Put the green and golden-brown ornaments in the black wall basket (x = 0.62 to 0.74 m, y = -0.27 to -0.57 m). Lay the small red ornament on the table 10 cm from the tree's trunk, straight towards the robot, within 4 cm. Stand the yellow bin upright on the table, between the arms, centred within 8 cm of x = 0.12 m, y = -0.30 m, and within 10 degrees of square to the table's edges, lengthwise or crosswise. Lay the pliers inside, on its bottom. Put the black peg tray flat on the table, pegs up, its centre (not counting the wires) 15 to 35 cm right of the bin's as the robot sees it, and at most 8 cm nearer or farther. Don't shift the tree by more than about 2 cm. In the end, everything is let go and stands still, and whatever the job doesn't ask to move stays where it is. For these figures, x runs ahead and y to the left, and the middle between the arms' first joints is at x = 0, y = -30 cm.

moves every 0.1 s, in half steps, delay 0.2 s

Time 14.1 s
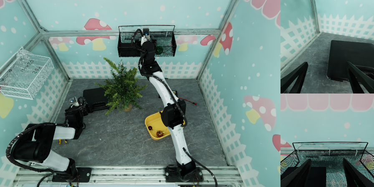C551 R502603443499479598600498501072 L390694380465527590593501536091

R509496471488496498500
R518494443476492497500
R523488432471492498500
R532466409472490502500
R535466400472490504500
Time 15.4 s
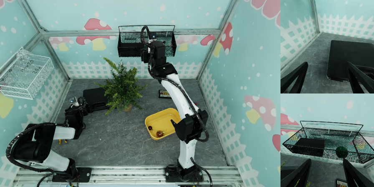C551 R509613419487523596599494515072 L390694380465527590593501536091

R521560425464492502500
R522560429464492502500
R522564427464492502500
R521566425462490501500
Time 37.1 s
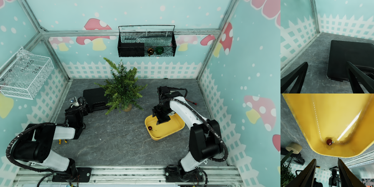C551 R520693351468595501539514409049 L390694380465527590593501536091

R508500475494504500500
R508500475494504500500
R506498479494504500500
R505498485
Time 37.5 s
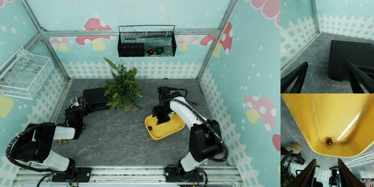C551 R520693350468595501539514409049 L390694380465527590593501536091

R503500490
R502502492
R501502496
hold
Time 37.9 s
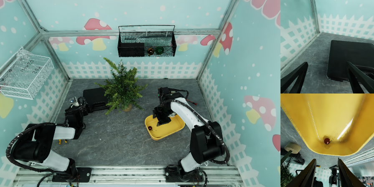C551 R521693348468595499537512408049 L390694380465527590593501536091

hold
hold
R491528501
R482556503502504501500
R478566504
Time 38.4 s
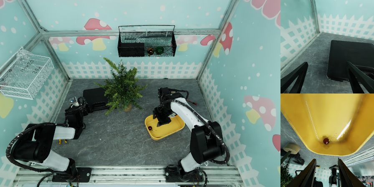C551 R521694348468595498537511408049 L390694380465527590593501536091

R471574514504504501504
R464578522508502500500
R466574523506502500500
R467574519
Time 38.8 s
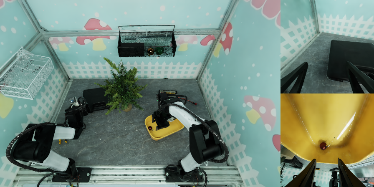C551 R519704346468595498534510407051 L390694380465527590593501536091

R468570524508500500500
R475554522506500500500
R484536518
R488516517506500500500
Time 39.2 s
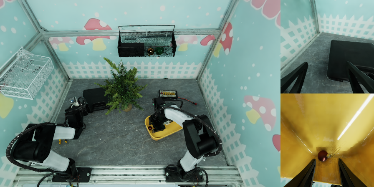C551 R515715346467594497534509406051 L390694380465527590593501536091

R492510512
R496510507
R497512503
R498512501501498496468
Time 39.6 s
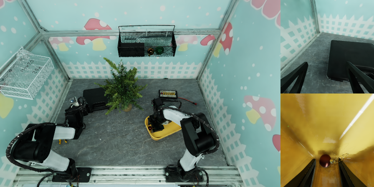C551 R514715348466594500533512407051 L390694380465527590593501536091

R498510499499498498468
R500506500499500498481
R502504501499500498493
R502504501499500498493
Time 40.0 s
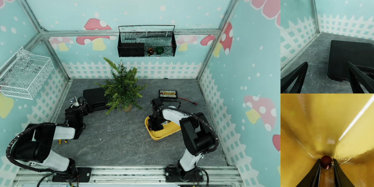C551 R513716348467594500534512407027 L390694380465527590593501536091

R502504501499500498493
R501480504
R501458509
R502432515
R501410517
R501394517
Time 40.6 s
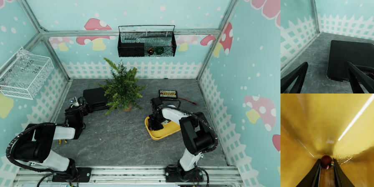C551 R513713349469595499534511407027 L390694380465527590593501536091

R505386512
R506412502
R511442493
R513468485
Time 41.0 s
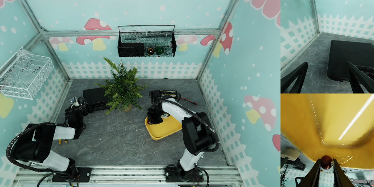C551 R511700354468595500534512407027 L390694380465527590593501536091

R512474489
R507472496505498506490
R506472500506498506490
R504474501506498506490
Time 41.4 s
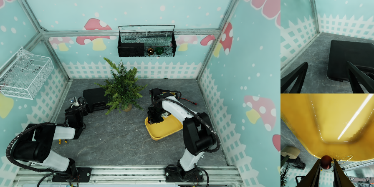C551 R513700352470595497534508406027 L390694380465527590593501536091

R498482499505498504490
R496492499
R496498501
R496500501
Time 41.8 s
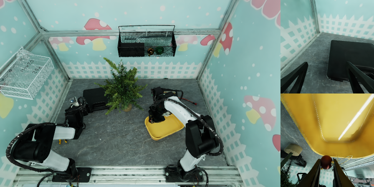C551 R514697352469595500534511407027 L390694380465527590593501536091

R496500501
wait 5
R486498498511492493504
R471496491522486484500
R460494486530478476500
R463496484534478471500
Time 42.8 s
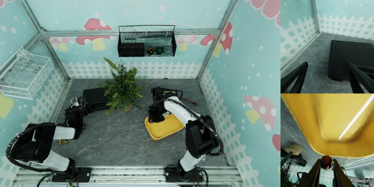C551 R511696352469595502538514409027 L390694380465527590593501536091

R474502490535482467500
R478506495538486466500
R479508500540486466500
R480506502540486466500
